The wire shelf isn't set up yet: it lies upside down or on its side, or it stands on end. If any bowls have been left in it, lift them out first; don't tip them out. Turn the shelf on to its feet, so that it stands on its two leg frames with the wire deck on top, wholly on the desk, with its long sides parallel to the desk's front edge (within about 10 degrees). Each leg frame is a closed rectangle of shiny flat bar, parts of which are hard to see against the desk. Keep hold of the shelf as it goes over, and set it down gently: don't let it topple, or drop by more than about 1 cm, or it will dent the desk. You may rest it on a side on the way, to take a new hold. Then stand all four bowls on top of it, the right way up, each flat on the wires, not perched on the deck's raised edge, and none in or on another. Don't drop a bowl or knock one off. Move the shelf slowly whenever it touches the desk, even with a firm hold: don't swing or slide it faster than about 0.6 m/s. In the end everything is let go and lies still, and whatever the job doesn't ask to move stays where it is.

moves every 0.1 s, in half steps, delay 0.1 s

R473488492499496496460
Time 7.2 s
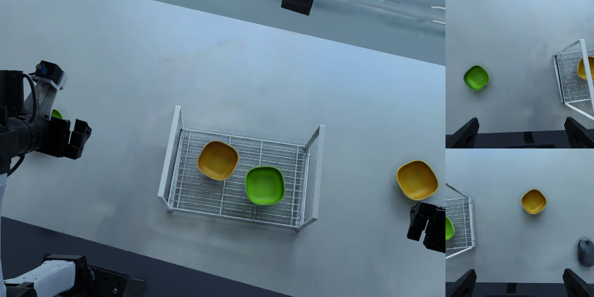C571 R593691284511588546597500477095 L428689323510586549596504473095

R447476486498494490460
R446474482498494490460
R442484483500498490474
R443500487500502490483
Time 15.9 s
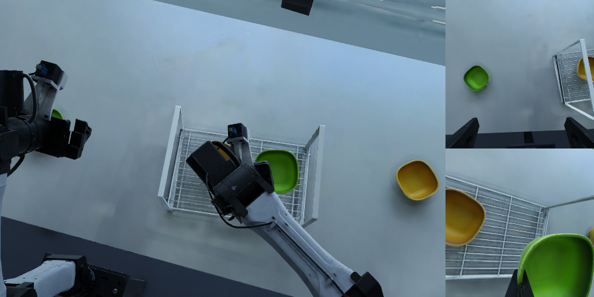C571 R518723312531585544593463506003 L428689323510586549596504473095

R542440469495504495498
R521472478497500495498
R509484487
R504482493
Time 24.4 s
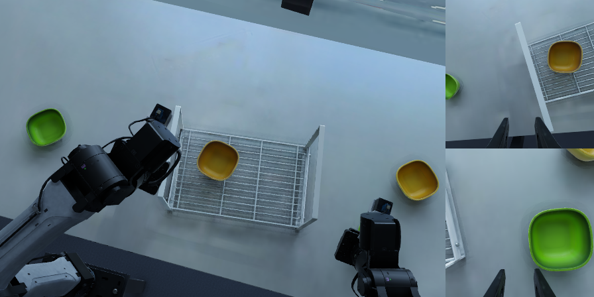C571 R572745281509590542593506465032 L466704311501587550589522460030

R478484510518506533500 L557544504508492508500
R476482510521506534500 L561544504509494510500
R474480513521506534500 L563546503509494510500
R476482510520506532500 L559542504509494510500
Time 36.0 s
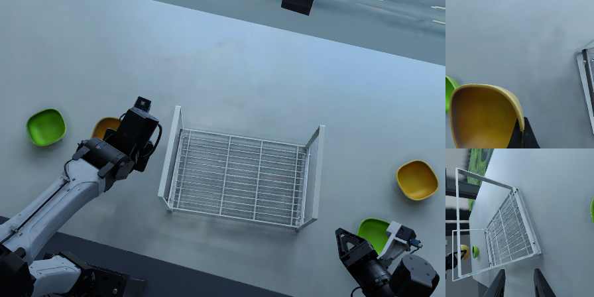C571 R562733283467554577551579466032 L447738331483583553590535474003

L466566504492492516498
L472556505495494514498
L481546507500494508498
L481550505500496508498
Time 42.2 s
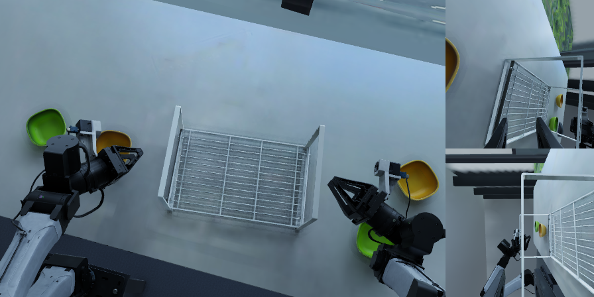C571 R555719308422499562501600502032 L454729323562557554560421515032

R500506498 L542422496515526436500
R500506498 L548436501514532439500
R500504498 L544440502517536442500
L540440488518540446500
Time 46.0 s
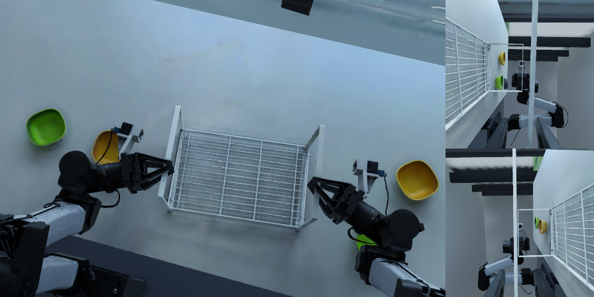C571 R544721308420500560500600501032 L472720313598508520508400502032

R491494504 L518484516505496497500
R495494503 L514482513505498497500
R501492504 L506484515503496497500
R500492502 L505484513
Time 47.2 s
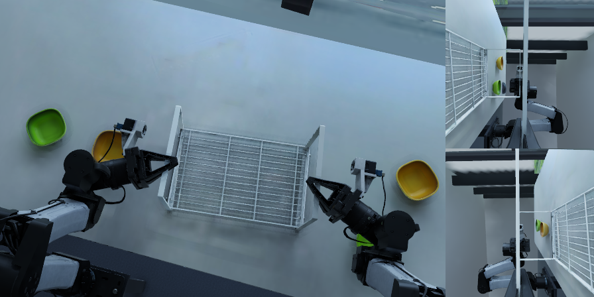C571 R543720309421499562500600502003 L474718316597506522506400501004

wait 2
R500490500 L500490500
R500482500 L500482500
R500470500 L500470500
R500460500 L500460500
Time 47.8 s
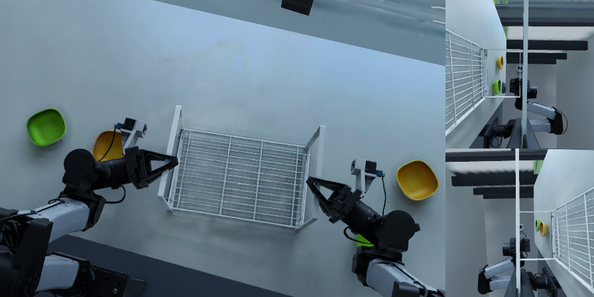C571 R543720309422499562500600500004 L474718316597507522506400502004

R500464502 L500462500
R501468504508498498497 L500468502508500498497
R502472508510500498497 L500472502510500498497
R502470508512500497497 L500472502512498497497
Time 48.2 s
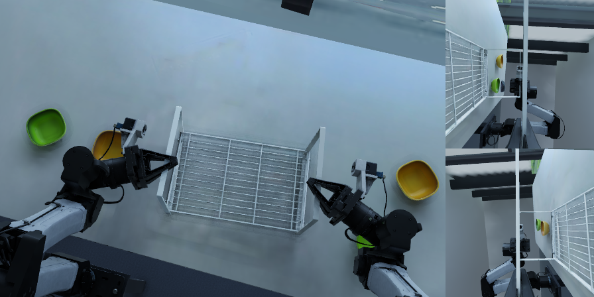C571 R543719308422501562499600497004 L474716315597509521507400506004

R502472508512500497497 L500472502512498497497
R502472508512498497497 L499472502512500497497
R502472508512498497497 L500474502514500497497
R501474506512500497497 L500476502512500497497
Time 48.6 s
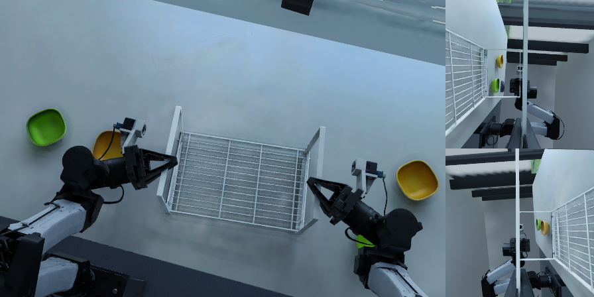C571 R543718309422501562499600497004 L474715316597509522507400506004

R500482502510500498497 L500482502510500498497
R500488500508500498497 L500488500508500498497
R500492502 L500492500506500499497
R500494502 L500494500
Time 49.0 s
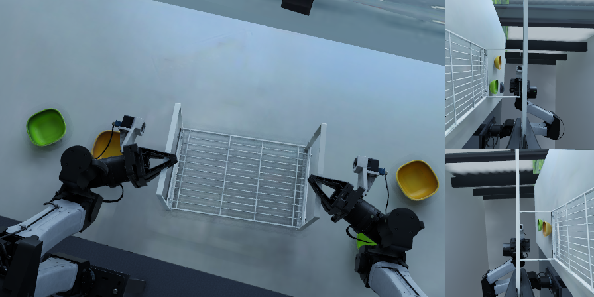C571 R543716309421500562499600499004 L474713316597507522507400503004

R500496502 L500494500
hold
hold
hold
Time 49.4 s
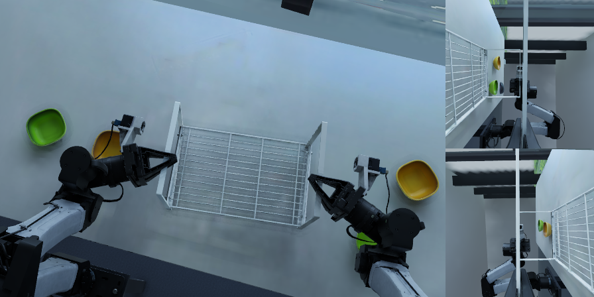C571 R543715309421499562500600502004 L474713316597506522506400501004

hold
hold
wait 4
R502492508488500503497 L502490508488500503497
R502480516478500503497 L502478518478500503497
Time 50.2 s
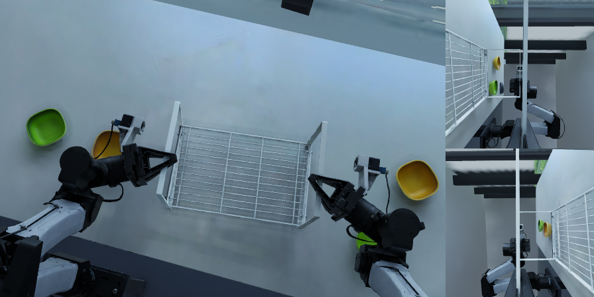C571 R543715309421499562500600502004 L474712316597506522506400501004

R504468524465500507497 L505466528465500507497
R503466522454502507497 L505466530456502507497
R503480522445502510497 L505478530445504510497
R502498518437502511497 L505496528437504511497
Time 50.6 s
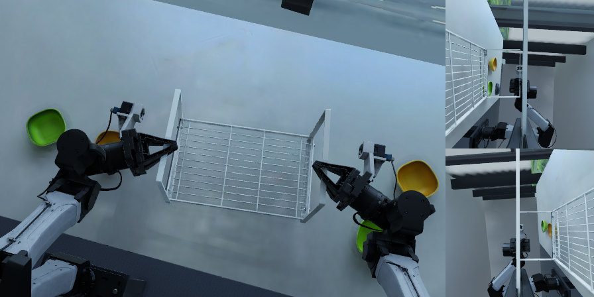C571 R544706315421502562499600494004 L476703321597509522507401509004

R502512516431502513497 L506510525431506513497
R501518514431504513497 L506516525431506511497
R501522514431504513497 L507522527431506511497
R501528514431504513497 L506528525429506511497
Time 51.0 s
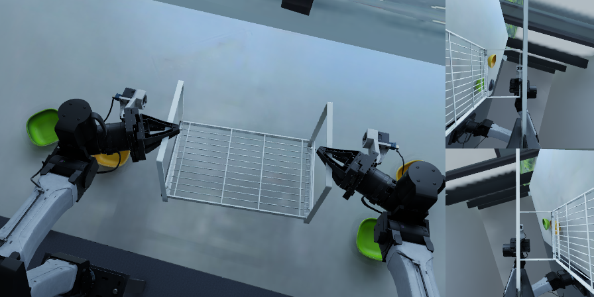C571 R546701320422512561495596473004 L477697328597517518511405529004

R501536514429504513497 L506534523427506512497
R500538510427504514497 L505538521427506512497
R500542506427504514497 L505542519427506512497
R499544504427506514497 L504546517427508512497
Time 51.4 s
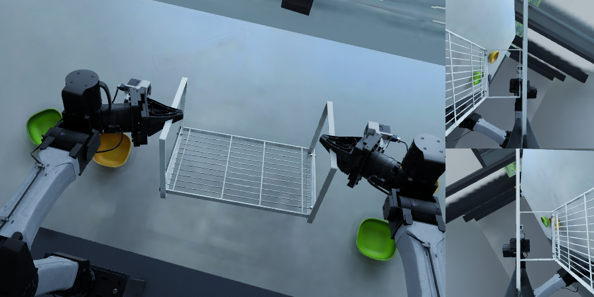C571 R547701326422523558490588453004 L479696336596525512516415550004

R498550500427506514497 L505552513425508512497
R499554496426506516497 L504556509425508512497
R499556494426504516497 L503560503423506513497
R496558491424504517497 L502562500421506513497
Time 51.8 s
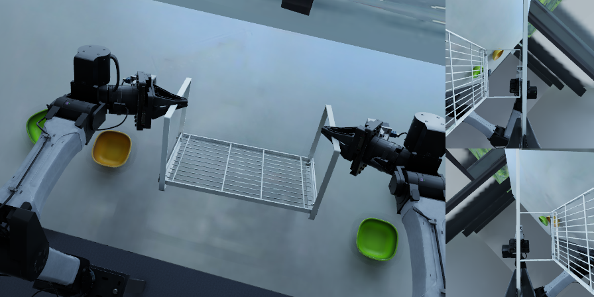C571 R549704331422532553486575435004 L481698344595531504521428566004

R497554486424504517497 L501562498420506511497
R498554482422506519497 L502562493418506512497
R496554476420506520497 L501564487417506512497
R495556472419506522497 L502566483413506513497
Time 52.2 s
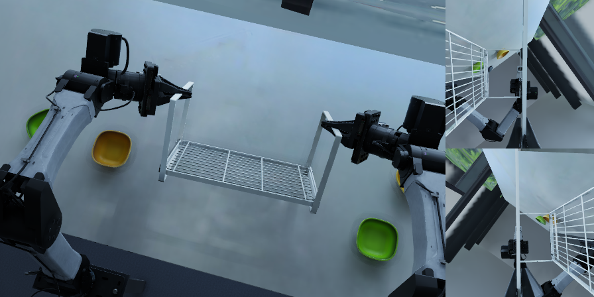C571 R550709336421540547483559421004 L483702351593537496525444579004

R494558468417506523497 L501570479411504514497
R493560465415506523497 L500572473410504512497
R492566459415506523497 L498580467408502512497
R491570455413506524497 L498584466406502513497
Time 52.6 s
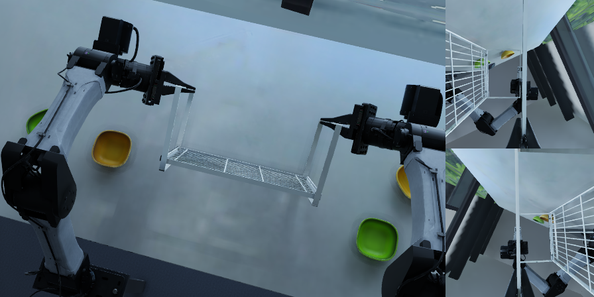C571 R551716340420545538480540411004 L484709356591540487529463588004

R489572449423506521497 L498582459416502510497
R487564446433506521497 L495574454428502508497
R486554444443506518497 L494564450436500508497
R487538446449506517497 L492546451444500506497
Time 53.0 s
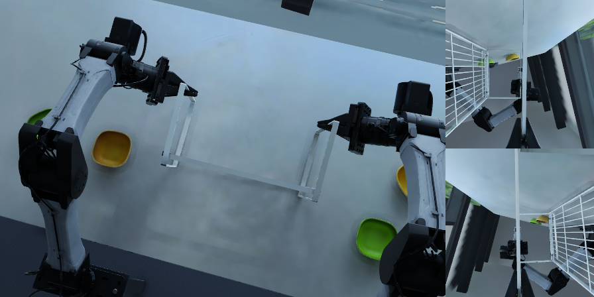C571 R551725340418548532479526406004 L485718359589541481531477592004

R487542446450506516497 L492548452446500505497
R487548448450506516497 L492556452446498505497
R487550448450506516497 L492558452446500505497
R487554446452504516497 L492560452446500505497
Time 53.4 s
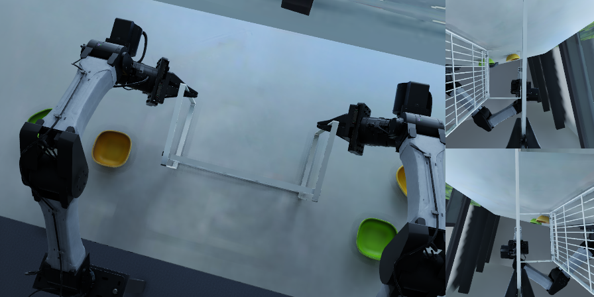C571 R551725340418548532478524406004 L485719358589541480531479593004

R487558446452504516497 L493560454448500505497
R487562446454504515497 L493562454450500504497
R487564446454502513497 L492564452450500506497
R487562446454502513497 L494560452452500506497
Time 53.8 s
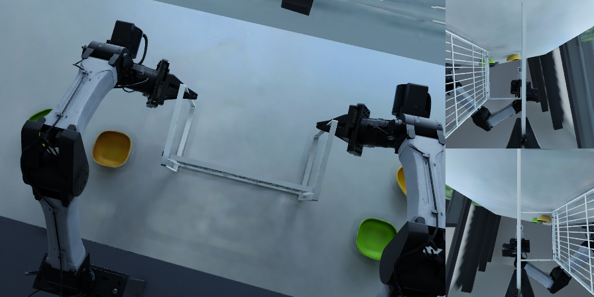C571 R551727340418547532476523406004 L485721358589540479530482594004

R488558445455502511497 L495556454454500505497
R488558445455502511497 L495552454454500505497
R488556445455500511497 L495550456456500505497
R488556445455500511497 L495548456456500505497
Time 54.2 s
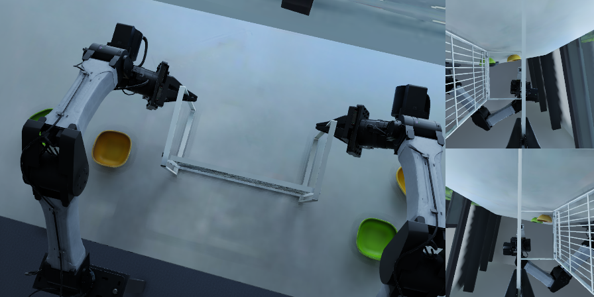C571 R551727340418547532476522405004 L485723358589539479530483594004

R488556445455500511497 L495548456456500505497
R489550449459500510497 L496542460460500506497
R489540457467500506497 L498532467466502504497
R492526469476500504497 L498516476476502502497
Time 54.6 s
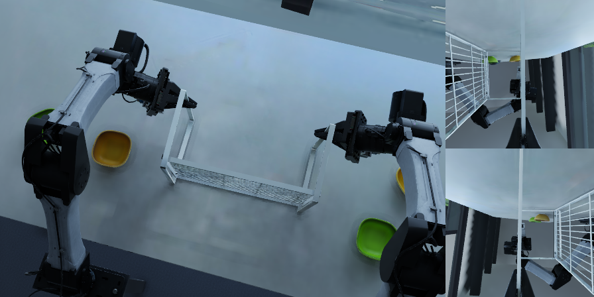C571 R551732337416547528474511404004 L484728355589538475530494595004

R497512478485498499497 L498502484488502501497
R499502486493498498497 L500492490
R499500488493498498497 L498492492
R498500490493498498497 L499492494
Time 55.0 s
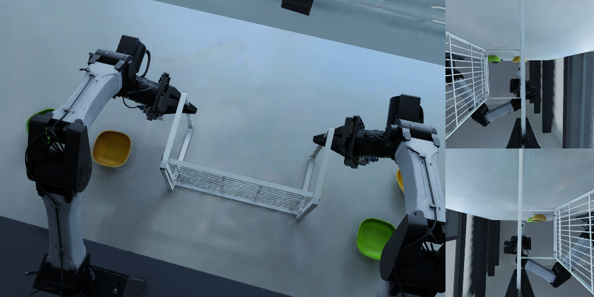C571 R550734334415547525474505403004 L484730354588537472530499595004

R498502492 L499492496
L500492498
L500492500
L500492502
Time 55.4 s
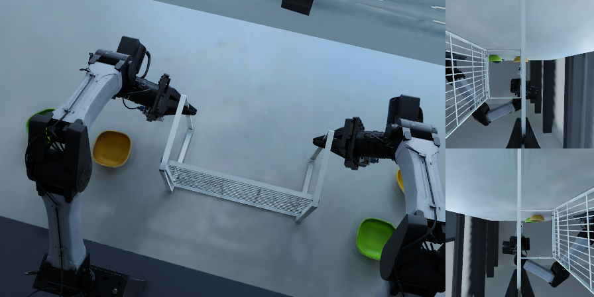C571 R550734333415548523475504403004 L484730353588537471531500595004

L500494502
L500494502
L500494502
L500494502
L500494502
L500494502
L500494502
R500500502500502500530 L500494502498498500530
R500500502500502500530 L500494502498498499530
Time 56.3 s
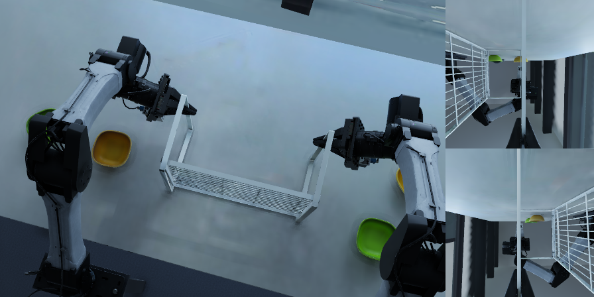C571 R550735333416549523475503403008 L484730353588537471531501595008

R499494502503502503521 L500498502502500500520
R499488504506500507500 L498506500
R499488504508500506500 L498508499507502502500
R499486504508500506500 L498508499506502500500
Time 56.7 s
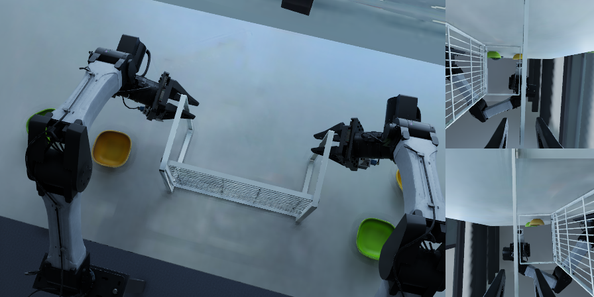C571 R550736333417552522475501403032 L484728353589536471530503595032

R528480495508500506500 L469508508
R554472487505500505500 L440508515
R550474488505500503500 L444510514
R558468484514500499500 L432516509507498504500
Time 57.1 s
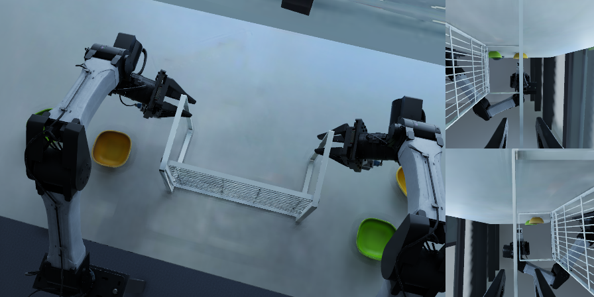C571 R554735332417550523474502403032 L481726354589536472531499595032

R549466473522498497500 L435518494514498505500
R530460470533498492500 L453510483528496503500
R513452468544498487500 L469496475540496503500
R502438475555500482500 L482476478556494501500
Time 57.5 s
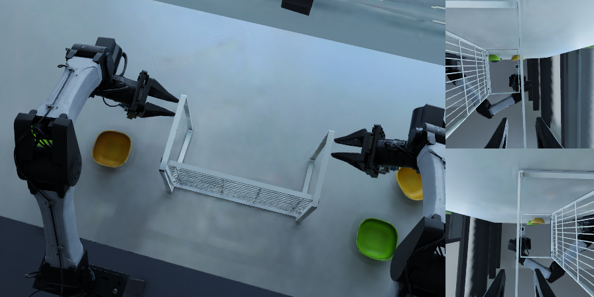C571 R561734328418550527472507404032 L472728354590537476528495596032

R500432490565500478500 L489466490565494498500
R501438498567500477500 L491474498565492498500
R502444500567502477500 L491484504564490499500
R502448501565504478500 L491486506562488499500
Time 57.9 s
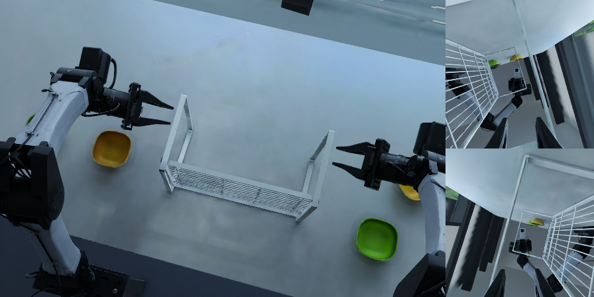C571 R560727323422548539474531409032 L470722346591539488525469592032

R502444501565504478500 L489482507562486501500
R505438505566504475500 L490474511566486500500
R505438505566506475500 L491470513568486500500
R505438503566506475500 L491470513567486498500
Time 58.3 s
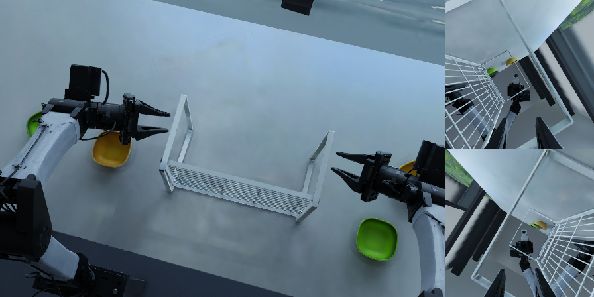C571 R559723319426543552476554420032 L469719341592539502520447582032

R507438502566506475500 L490470511565484498500
R509438504567508473500 L492468510567484498500
R509438504567508473500 L492462510569484497500
R509444502567510473500 L490456511569484497500
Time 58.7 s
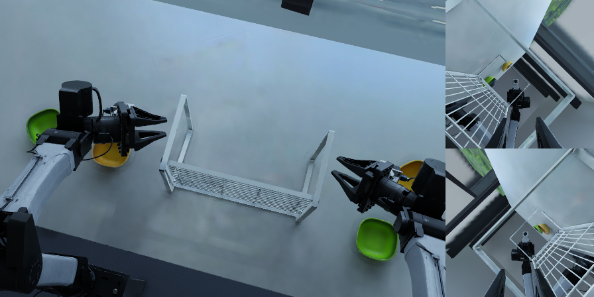C571 R558719316430535562479574436032 L468716337592535516515428567032

R509448502569510473500 L490454511571484497500
R508452500569510473500 L492452508571484497500
R509450502569510473500 L491454506569484495500
R510444508558508477500 L494458510557486496500
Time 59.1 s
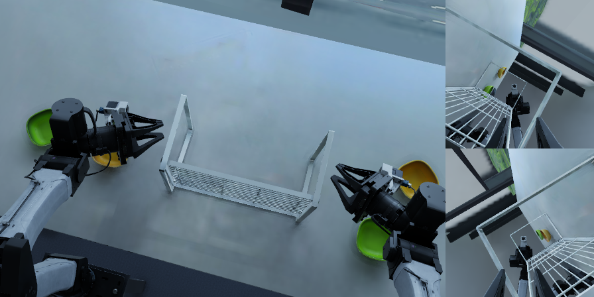C571 R557718313434525571485588455032 L467713333592527528511412547032

R510442508558508477500 L494462510555486497500
R507442504556508478500 L494464508553486497500
R506450499554508478500 L493468504553486497500
R505450497554508478500 L492466502553486497500
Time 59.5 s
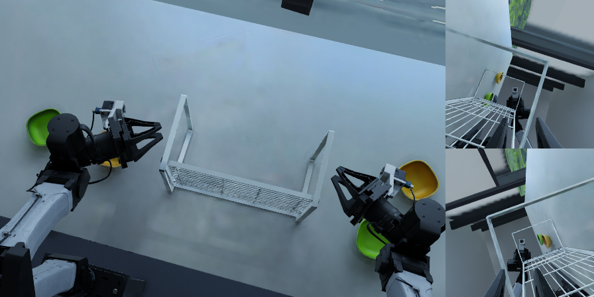C571 R558717312437516576490595472032 L466712331591520536509405531032

R503446497556510478500 L492464500557486496500
R503448495556510478500 L491466498557486496500
R504450501547508482500 L494466501549488496500
R506452507536506487500 L496464507538490497500
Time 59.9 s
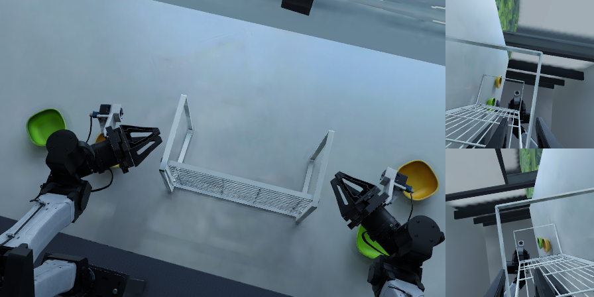C571 R557715309438507579496599488032 L466712329590513541507402516032

R506456509528506489500 L495466512531492499500
R506464507521506493500 L495476512524492498500
R506468507519506493500 L495482512520492499500
R506472507517506494500 L495484512518492500500
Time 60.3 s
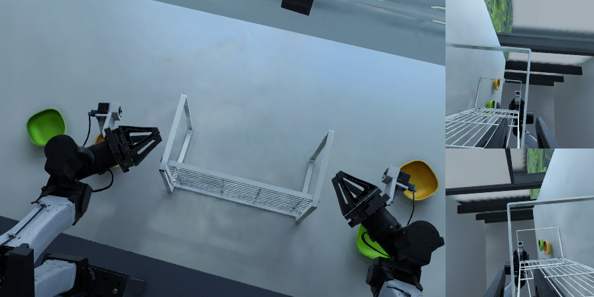C571 R557713309439502579498600496032 L466709328590509542506401509032

R505478505513504495500 L496488509515492501500
R505484503509504496500 L497490505510494500500
R502490501 L499494502508498500500
R502494501 L500496500
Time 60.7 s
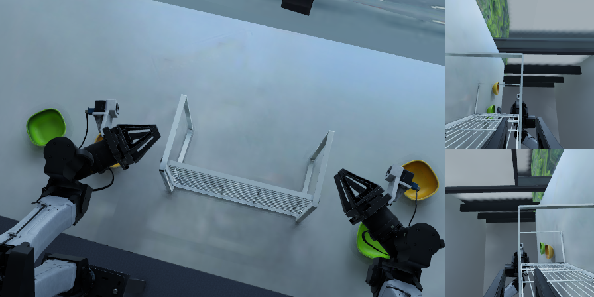C571 R558710310440499580500600501032 L465708329589506546505400503032

R500496500
hold
hold
hold
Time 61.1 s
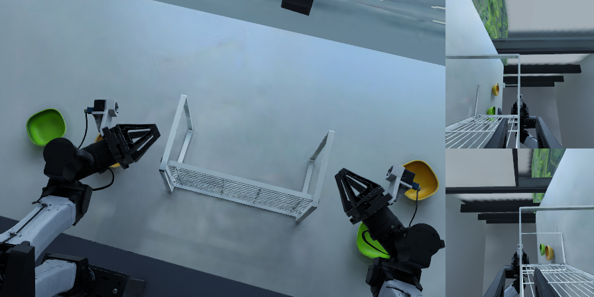C571 R558710310441499581500600502032 L465707329589505546505400501032

hold
R485498508 L517502502
R471500517 L532502504
R463502524 L546502509498500499500
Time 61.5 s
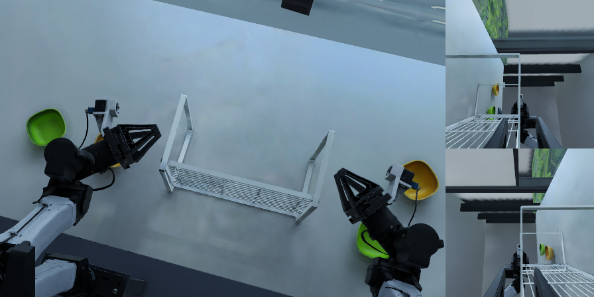C571 R556709310440499580501600502032 L467708329589506545506400501032

R465502531 L546496518
R472500536498506500500 L541486523
R476498537500508500500 L539478525505496497500
R489496530500508500500 L524476523505496497500
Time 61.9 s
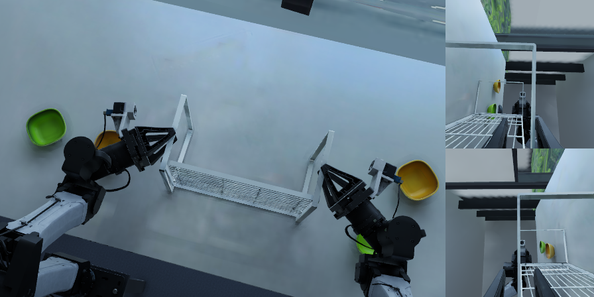C571 R548710313439499579501600502032 L475711329590508542507400504032

R494502526500508500500 L519478520505494497500
R496500524500506500500 L516480517505494497500
R497500521 L514480513503496497500
R502496516 L508482515503496497500
